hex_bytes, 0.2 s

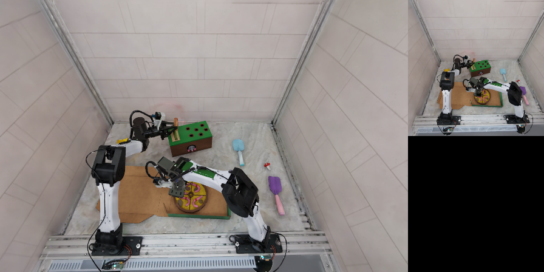R -120 816 328, -15 99 -1, -16 -3 -99, 33. L -158 705 662, 94 0 35, -35 6 94, 25. Camera 893, 1 77 64, 100 -1 0

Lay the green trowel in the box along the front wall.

93A76C7418067648FBA1D5BE7EE8048007DE835FFF
